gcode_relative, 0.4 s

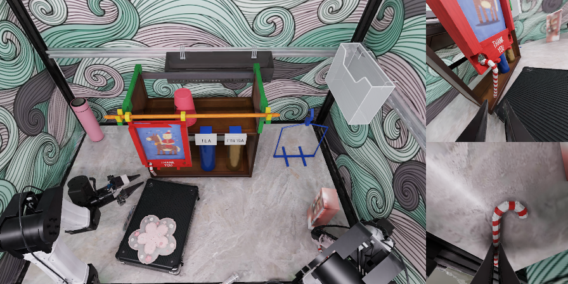R 94 -450 14, 0 0 -100, 70 -71 0, 8. L 339 214 134, 57 -81 -11, -77 -49 -41, 26. Camera -127 -54 880, 65 0 -76, -1 -100 -1

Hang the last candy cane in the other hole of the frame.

T1 G91 G1 X-1.1 Y0.8 Z19.6 A0.2 B0.1 C3.2 S0.0
